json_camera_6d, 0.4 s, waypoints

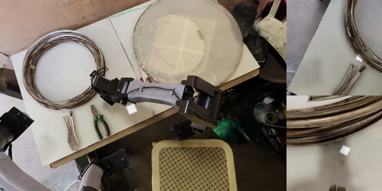R -152 -22 763, -37 -7 92, 62 -76 19, 13. L -409 95 531, -34 -9 94, 65 -75 16, 80. Camera 796, 0 -21 -98
{"right": {"position": [-0.152, -0.022, 0.763], "rotation": [-0.694, -0.640, -0.330, 0.616, -0.765, 0.189], "gripper": 0.013}, "left": {"position": [-0.409, 0.095, 0.531], "rotation": [-0.683, -0.660, -0.312, 0.648, -0.745, 0.159], "gripper": 0.080}}

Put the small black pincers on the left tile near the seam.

{"right": {"position": [-0.162, -0.031, 0.739], "rotation": [-0.642, -0.648, -0.410, 0.621, -0.753, 0.218], "gripper": 0.000}, "left": {"position": [-0.409, 0.095, 0.531], "rotation": [-0.683, -0.660, -0.312, 0.648, -0.745, 0.157], "gripper": 0.080}}
